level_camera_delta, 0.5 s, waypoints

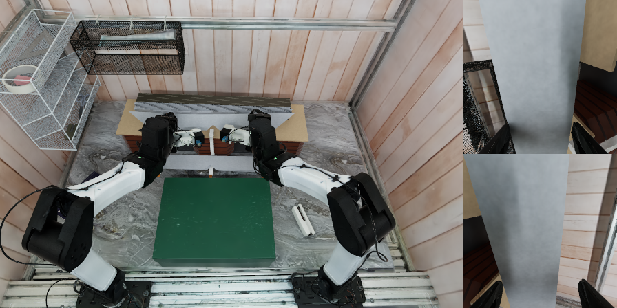R 85 689 595, -7 31 95, 4 -95 31, 77. L -183 693 589, 6 34 94, -5 94 -34, 59. Camera 898, 1 83 56, 100 -1 0

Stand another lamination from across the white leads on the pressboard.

R498513505500498499501 L500500500500500500490
